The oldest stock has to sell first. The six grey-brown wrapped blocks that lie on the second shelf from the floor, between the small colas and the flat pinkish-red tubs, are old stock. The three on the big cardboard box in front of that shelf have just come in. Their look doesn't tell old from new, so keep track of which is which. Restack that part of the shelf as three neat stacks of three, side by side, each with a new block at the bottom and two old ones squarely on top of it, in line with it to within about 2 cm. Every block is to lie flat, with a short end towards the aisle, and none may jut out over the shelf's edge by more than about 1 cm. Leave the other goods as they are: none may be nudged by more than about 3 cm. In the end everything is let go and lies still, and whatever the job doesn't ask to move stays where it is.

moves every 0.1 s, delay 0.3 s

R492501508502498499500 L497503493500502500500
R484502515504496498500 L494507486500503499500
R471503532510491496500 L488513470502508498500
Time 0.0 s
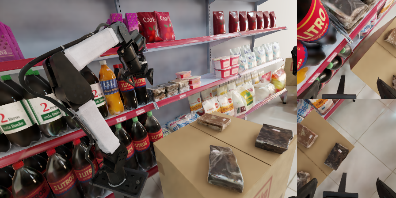C517 R625533339514590542593502464092 L489528393516587547594501466092

R461501542515488495500 L483514457505512497500
R456501549520484496500 L478517446506516496500
R456502552521482497500 L478519444506518496500
R455503553522480498500 L479522446505518497500
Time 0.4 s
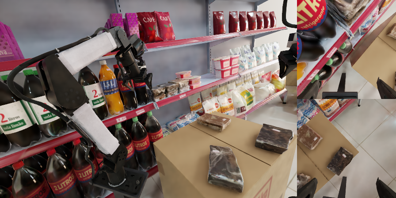C517 R619535347512586549597502474092 L486533387517588545593501463092

R452503554522477500500 L481523448505519497500
R446504552520476502500 L485518459504516498500
R442507552518476503500 L491513470503513499500
R436514551513478504500 L498506484502509500500
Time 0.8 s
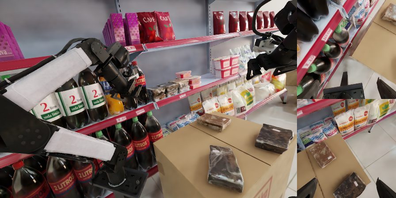C517 R605537368504569572600499495092 L477541368528584548587500450092

R435517548510481504500 L500502492501506500500
R433516546509484504500 L500500497
R434515545508486505500 L499500498
R434516544506488505500
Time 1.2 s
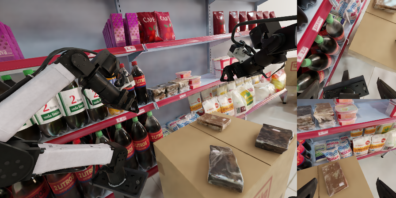C517 R588538388485550585598499518092 L473545359534582546580500440092

R435514545506490505500 L499499498
R436502546509491506500
R438494546510493506500
R446493541509495505500
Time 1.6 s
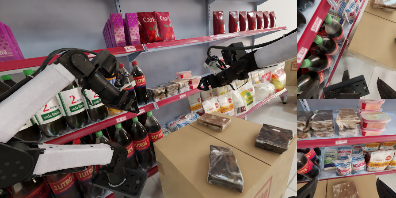C517 R563549405467543584593500536092 L473545358535582546579500439092

R451494538508496505500
R464492529507497504500
R473489523506498504500
R482486516505499503500
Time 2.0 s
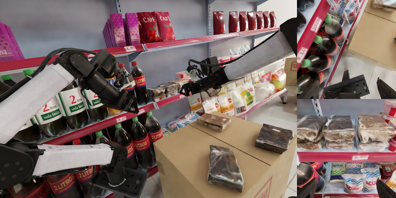C517 R543553418458535584589500545092 L473545358535582546579501438092

R487483513505500503500
R491483509504500503500
R493485507504501503500
R494486506504501503500
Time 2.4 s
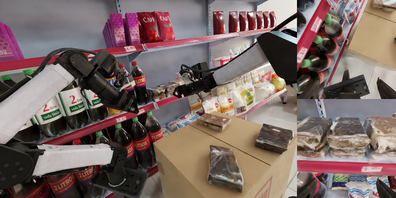C517 R538554423455533583588501547092 L473545358535582546579501438092

R494487505503501502500
R494488505503500502500
R494488505503500502500
R495490504
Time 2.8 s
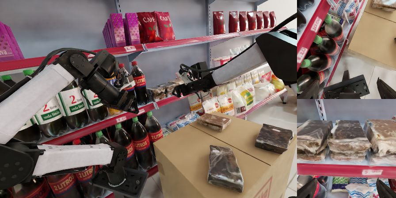C517 R537553423455532584588501547092 L473545358535582546579501438092

R498493503
R499496502
hold
hold
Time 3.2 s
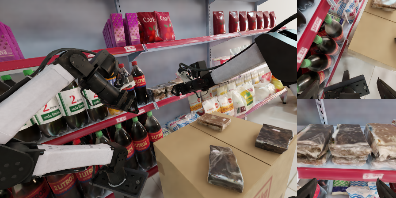C517 R536551424455530584588501547092 L473545358535582546579501438092

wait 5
R499504503
R497508506
R494517512
R492523517
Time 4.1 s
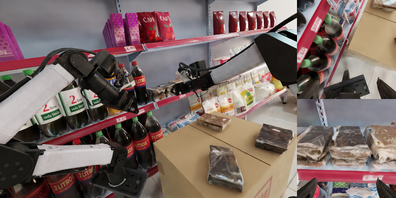C517 R535550425455529585588501547092 L473545358535582546579501438092

R490523521
R489521522
R489513522
R489508520
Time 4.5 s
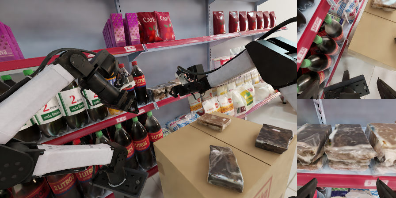C517 R533555430455528584588501547092 L473545358535582546579501438092

R490507518
R491508517
R493510513
R496510509
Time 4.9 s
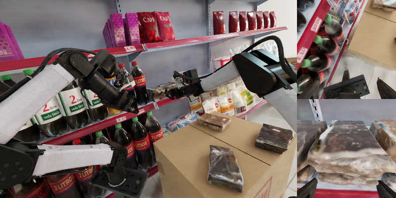C517 R529559438454527585588501547092 L473545358535582546579501438092

R498508504
R499506501
R500505500
R500505499
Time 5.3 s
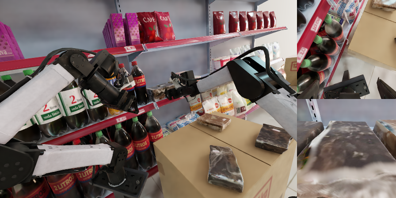C517 R527561442455527585588500547092 L473545358535582546579501438092

R500506499
R500506499
R500505500
R501504500
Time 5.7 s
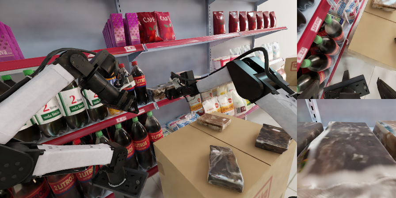C517 R527561442455527585588500547092 L473545358535582546579501438092

R501502500
R501502500
R500502500
hold
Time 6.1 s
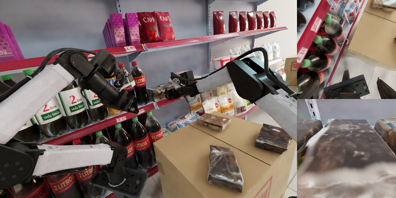C517 R527562442455529585588501547092 L473545358535582546579501438092

hold
R501502500
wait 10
R500499500500500500460
R500497500500500500460
R500493499500500500460
R500488499500500500460
R503476498500500500460
R507463496
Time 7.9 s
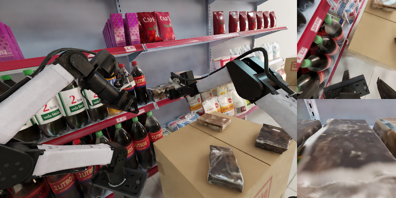C517 R527562442455529585589501546072 L473545358535582546579501438092

R514446490
R518429484504499501490
R520413477506499502490
R520397474510500504490
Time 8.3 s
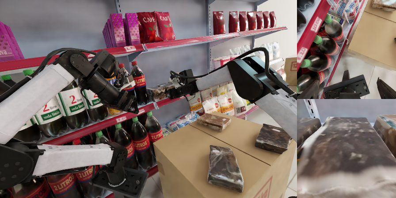C517 R527562442456534583589502546072 L473545358535582546579501438092

R515393476514500506490
R511390478517500507490
R508392483519500508490
R507394486520500508490
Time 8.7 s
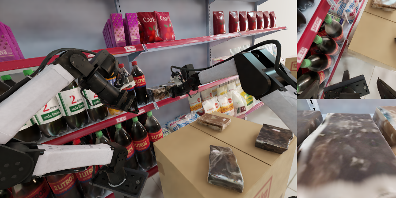C517 R531560435458546578589503546072 L473545358535582546579501438092

R506395488521500508490
R506394489521500508490
R506394489521500508490
R506394489521500508490
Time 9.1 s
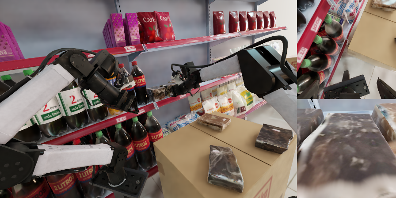C517 R532559434458548577589503546072 L473545358535582546579501438092

R506396488521500508490
R506399488520500507490
R506409489518499506490
R505427489514499505490
R503449493510499504490
R501470495506499502490
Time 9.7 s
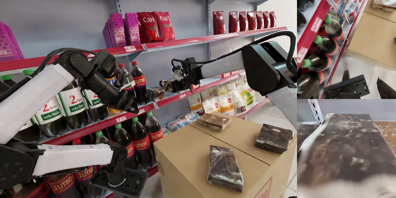C517 R532549433457541580589503546072 L473545358535582546579501438092

R498487498
R497497500
R498499501
R498499501
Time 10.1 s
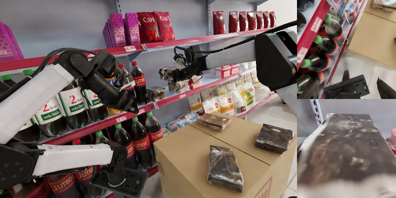C517 R533534432455531584589501546072 L473545358535582546579501438092

R498499501
R486501495
R473504490
R460506484
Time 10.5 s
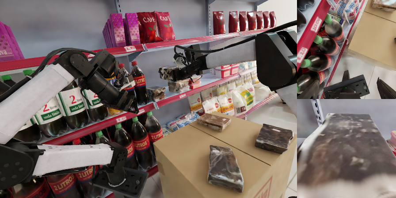C517 R533533432455530584588501547072 L473545358535582546579501438092

R446505478
R441506475
R444507477
R459512491499504500490
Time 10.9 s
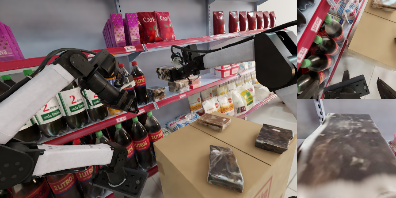C517 R527532429455530584588501547072 L473545358535582546579501438092

R474516506499506500490
R488524523499507499490
R495539534497507498490
R495553533494505496490
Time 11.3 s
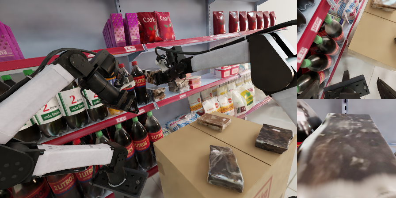C517 R505528419449527582585501553072 L473545358535582546579501438092

R497560530492505495490
R501560524492505495490
R503555518494504496490
R505549514496504497490
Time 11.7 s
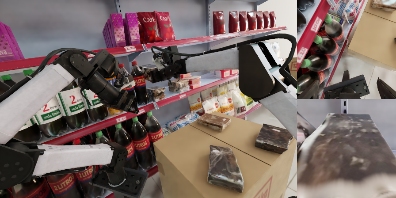C517 R503528425450523584586501551072 L473545358535582546579501438092

R505549511496504497490
R506557509493504496490
R507563507491504495490
R507556507492504495490
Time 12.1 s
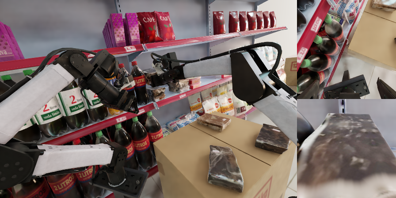C517 R502533429451523584587501550072 L473545358535582546579501438092

R507546507493504496490
R506539506494504496490
R506538506494503496490
R506539506494503496490
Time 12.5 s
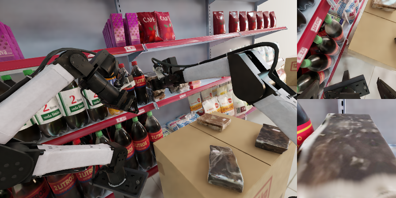C517 R502539429451524584587501550072 L473545358535582546579501438092

R506538506494503496490
R506537506494503496490
R504531505495503497490
R503526504496502497490
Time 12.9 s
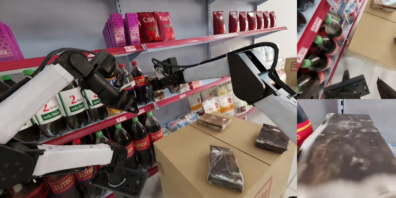C517 R503541430452525584587501550072 L473545358535582546579501438092

R502526504495502497490
R502525503495502497490
R502524503495502497490
R502524503496502497490
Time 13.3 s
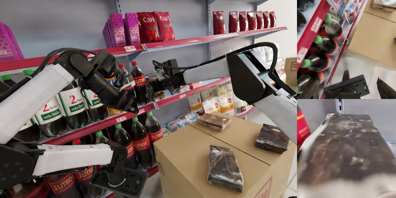C517 R503542430453525584587501549072 L473545358535582546579501438092

R502523503496501497490
R502523503496501497490
R502522503496501497490
R501522502496501497490
R501521502496501497490
R501520502496501497490
R494507497496501497517
R486494492496501498517
R487489493497501498515
R485471491502497502500
R485463487504495504500
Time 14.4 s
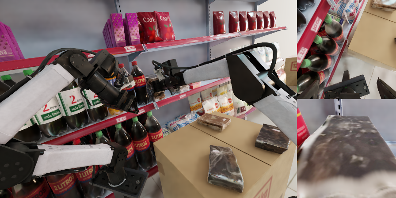C517 R504544431456528585589500546080 L473545358535582546579501438092

R486466485504495504500
R488468480504494504500
R491468475503494504500
R495466468503494504500
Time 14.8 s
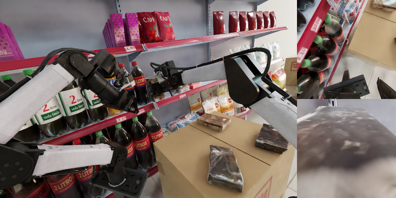C517 R505547432460533586590498543088 L473545358535582546579501438092

R497460463504494504500
R502455456505494505500
R505451450505493506500
R514454441502497507500
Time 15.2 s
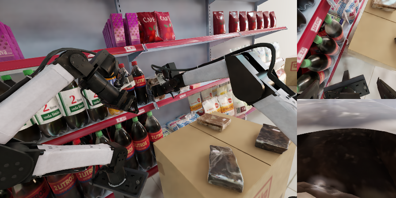C517 R508551428462536585591498542088 L473545358535582546579501438092

R521459436498500508500
R533473435492509510500
R542484437487515511500
R546497438484522511500
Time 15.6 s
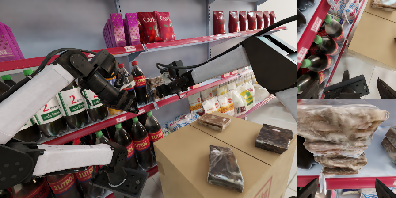C517 R515549417464537585592498540088 L473545358535582546579501438092

R546502440485525512500
R545504442488528511500
R544505442490530510500
R545505443494530508500
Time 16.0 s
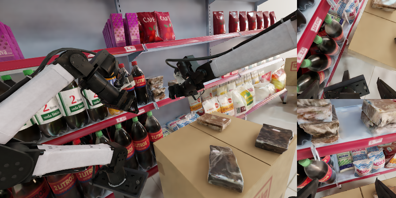C517 R536554397485555582599505515088 L473545358535582546579501438092

R546506444497531507500
R548507445501531504500
R548508446504530503500
R548510446507529501500
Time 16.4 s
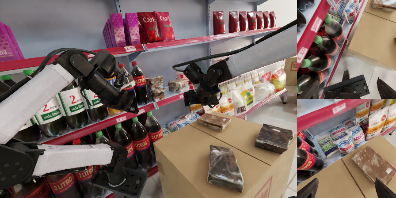C517 R552563381509565575599504485088 L473545358535582546579501438092

R549511447509528499500
R549512448512526497500
R549513449515524496500
R548513451517521495500
